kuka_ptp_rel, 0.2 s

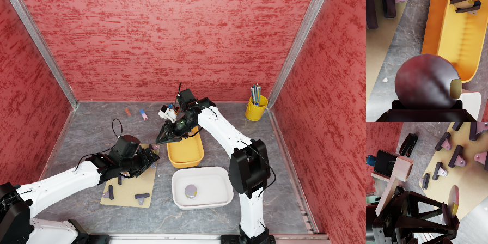R joints 29 115 107 -62 -49 10, 326 21 221, -17 76 -63, 40 -53 -75, 19. L joints -38 78 48 -18 7 -68, 278 63 137, 45 -50 -74, 29 -70 65, 58. Camera -128 -62 888, 63 0 -77, 0 -100 0

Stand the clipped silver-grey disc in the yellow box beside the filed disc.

R: PTP_REL {A1 1.41, A2 0.63, A3 -1.32, A4 2.11, A5 0.34, A6 2.08}
R: GRIP(18.1)
L: PTP_REL {A1 -0.10, A2 0.44, A3 0.42, A4 -0.16, A5 -0.01, A6 0.54}
L: GRIP(17.5)
